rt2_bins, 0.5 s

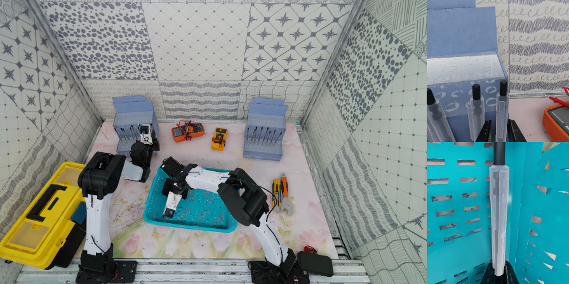R 286 121 20, 5 46 -89, 11 88 46, 9. L 577 235 107, 100 1 -1, 1 -100 -5, 18. Camera -115 -67 888, 63 0 -78, 0 -100 1

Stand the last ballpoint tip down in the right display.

0 128 128 129 128 128 127 255 128 127 128 128 127 126 208
